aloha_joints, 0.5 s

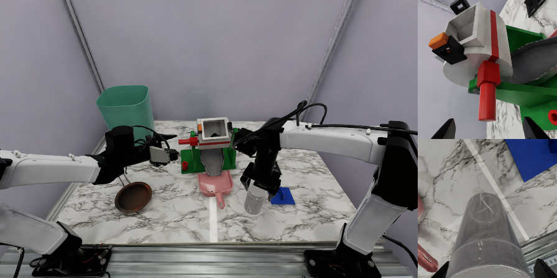R joints 51 99 80 -75 -3 83, 179 -168 110, -7 -2 -100, -54 -84 5, 72. L joints -32 80 34 32 21 71, 318 128 196, 59 -78 -20, -42 -8 -91, 61. Camera -176 7 636, 77 -1 -64, 0 -100 1
[-0.559, 1.389, 0.599, 0.564, 0.371, 1.244, 0.65, 0.898, 1.724, 1.389, -1.303, -0.048, 1.446, 0.76]

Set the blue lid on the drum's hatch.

[-0.559, 1.389, 0.599, 0.564, 0.371, 1.244, 0.64, 0.901, 1.718, 1.403, -1.273, -0.059, 1.439, 0.96]
